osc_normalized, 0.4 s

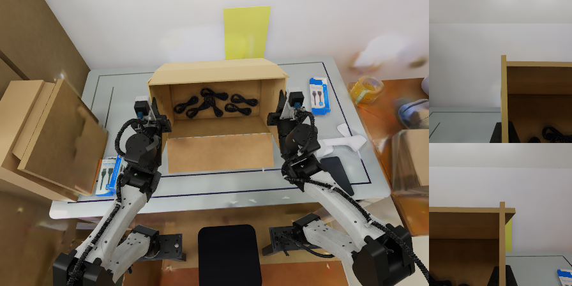R 363 -192 354, 99 -4 17, -4 -100 2, 4. L 363 194 356, 99 0 16, -1 -100 1, 4. Camera -86 26 895, 48 -1 -88, -6 -100 -2

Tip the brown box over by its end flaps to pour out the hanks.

[0.005, 0.000, -0.017, -0.015, 0.015, -0.001, 1.00, -0.001, -0.002, -0.023, 0.000, 0.000, 0.000, 1.00]
